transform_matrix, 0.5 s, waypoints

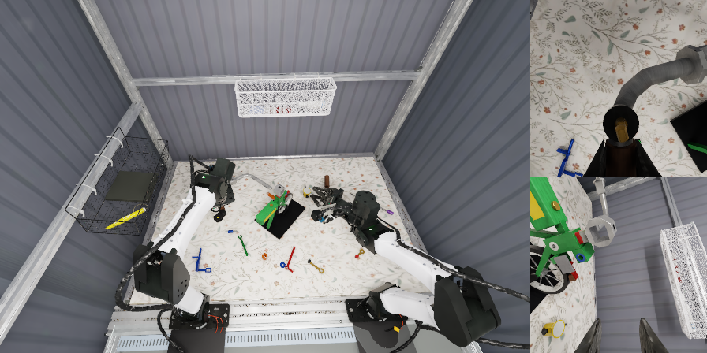R 341 -113 239, 71 69 -13, 28 -10 95, 34. L 353 243 197, 42 17 -89, 31 -95 -4, 23. Camera -118 74 898, 64 -1 -77, -3 -100 -1
right matrix: -0.649 0.279 0.708 0.341 0.712 -0.103 0.694 -0.113 0.267 0.955 -0.132 0.239; gripper: 0.034
left matrix: 0.851 0.309 0.424 0.353 0.260 -0.950 0.171 0.243 0.456 -0.036 -0.889 0.197; gripper: 0.023

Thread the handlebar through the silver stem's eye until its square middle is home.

right matrix: -0.648 0.281 0.708 0.341 0.713 -0.103 0.694 -0.113 0.268 0.954 -0.133 0.239
left matrix: 0.821 0.314 0.477 0.349 0.273 -0.949 0.156 0.239 0.502 0.002 -0.865 0.216; gripper: 0.000
